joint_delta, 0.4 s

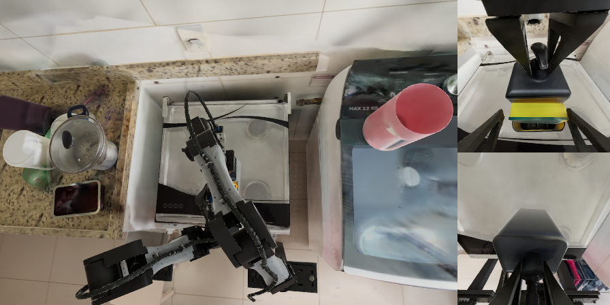R joints 29 117 92 -67 -2 27, 326 -42 76, -5 0 -100, 4 -100 0, 29. L joints -67 109 34 27 -57 -40, 262 -31 43, 92 -2 -40, -4 -100 -2, 93. Camera 172 -212 937, 23 17 -96, 3 -99 -16

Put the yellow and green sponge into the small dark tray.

R500500500500500500471 L516527508536522524501
